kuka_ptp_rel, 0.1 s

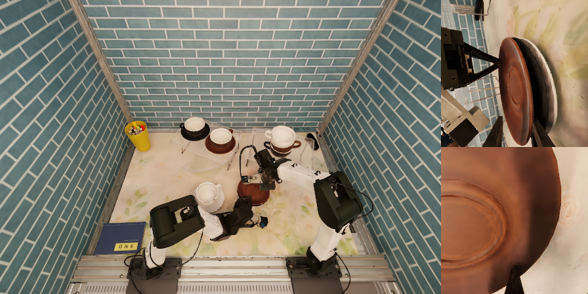R joints 26 104 67 -37 8 -65, 353 -157 47, 30 0 -95, 95 0 30, 0. L joints -68 111 42 39 -33 73, 256 -74 58, 78 -47 -41, -35 21 -91, 29. Camera -132 57 892, 65 -1 -76, -1 -100 0

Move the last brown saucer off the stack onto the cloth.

R: PTP_REL {A1 0.02, A2 -0.08, A3 0.26, A4 0.16, A5 -0.03, A6 -0.08}
L: PTP_REL {A1 0.25, A2 0.34, A3 0.37, A4 0.05, A5 0.24, A6 0.15}
L: GRIP(28.1)
